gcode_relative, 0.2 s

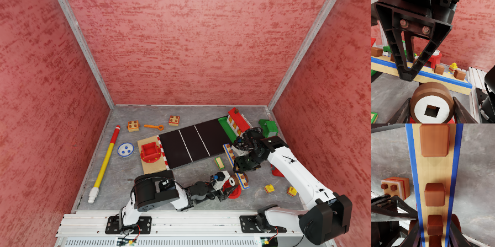R 201 -196 148, 3 28 -96, 29 -92 -26, 31. L 153 -166 125, 36 -93 0, -92 -36 17, 51. Camera -119 58 886, 63 -1 -78, -1 -100 1

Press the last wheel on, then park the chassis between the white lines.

T1 G91 G1 X-1.0 Y1.8 Z0.7 A0.7 B0.2 C0.0 S0.0
T2 G91 G1 X-0.2 Y0.6 Z0.9 A3.7 B2.2 C-2.9 S10.0
